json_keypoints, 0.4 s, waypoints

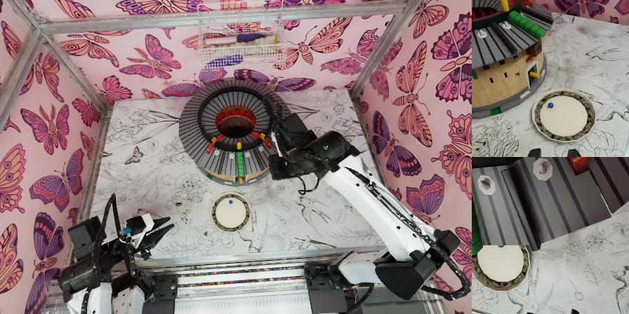R 287 -123 234, 26 19 -95, 16 -97 -16, 22. L 157 192 214, 48 -83 -27, -87 -50 -1, 16. Camera 25 7 869, 44 -2 -90, -6 -100 -1
{"right": {"points": [256.0, -146.5, 347.9, 283.5, -102.7, 237.6, 290.4, -143.7, 231.0]}, "left": {"points": [99.2, 292.0, 247.0, 141.4, 183.1, 214.1, 172.9, 201.2, 214.4]}}

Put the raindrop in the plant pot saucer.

{"right": {"points": [173.3, -255.3, 332.1, 200.2, -166.5, 253.3, 225.2, -196.7, 238.9]}, "left": {"points": [99.2, 292.0, 247.0, 141.4, 183.1, 214.1, 172.8, 201.2, 214.4]}}
